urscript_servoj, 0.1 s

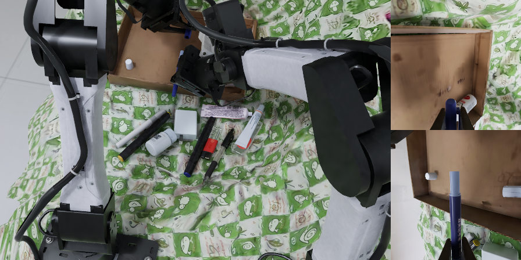R joints 34 106 64 -10 -23 44, 339 123 91, 24 65 -72, 7 -75 -66, 9. L joints 7 129 104 -57 44 0, 475 130 100, 20 -67 -72, -3 -74 68, 14. Camera -118 -2 713, 49 10 -87, 20 -98 0
servoj([0.5914, 1.8560, 1.1129, -0.1695, -0.4100, 0.7598]) # right
rq_move(229) # right
servoj([0.1198, 2.2488, 1.8194, -0.9879, 0.7676, 0.0065]) # left
rq_move(217) # left

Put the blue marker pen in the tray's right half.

servoj([0.6030, 1.8493, 1.1083, -0.1641, -0.4095, 0.7611]) # right
rq_move(242) # right
servoj([0.1208, 2.2498, 1.8423, -0.9940, 0.7513, 0.0060]) # left
rq_move(229) # left
